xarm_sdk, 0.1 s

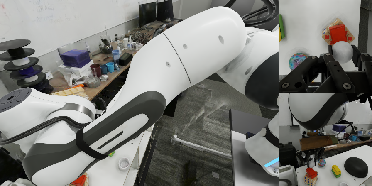R 651 412 123, -1 0 -100, -1 100 0, 37. Camera 356 477 633, 33 -70 -63, -90 -43 0
arm.set_servo_cartesian([650.6, 411.5, 123.2, 179.9, -0.5, -179.5])
arm.set_gripper_position(357)

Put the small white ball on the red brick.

arm.set_servo_cartesian([649.0, 413.6, 122.2, 180.3, -0.1, -180.1])
arm.set_gripper_position(212)
